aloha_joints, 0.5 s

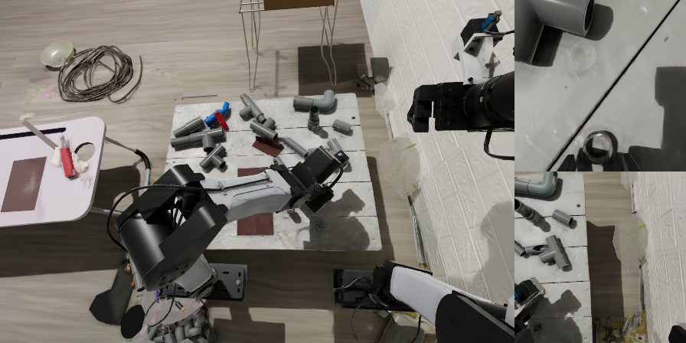R joints -12 77 97 -84 -6 -11, 273 -254 306, 45 1 -89, 0 -100 -1, 95. L joints -50 99 49 -12 0 0, 241 -80 20, 30 -36 -88, -77 -64 0, 34. Camera 0 0 700, 39 12 -91, 5 -99 -11
[-0.876, 1.723, 0.847, -0.205, 0.004, -0.008, 0.36, -0.218, 1.338, 1.695, -1.469, -0.099, -0.187, 1.00]

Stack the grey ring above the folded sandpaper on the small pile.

[-0.876, 1.764, 0.861, -0.164, 0.004, -0.008, 0.37, -0.218, 1.338, 1.695, -1.469, -0.099, -0.187, 1.00]
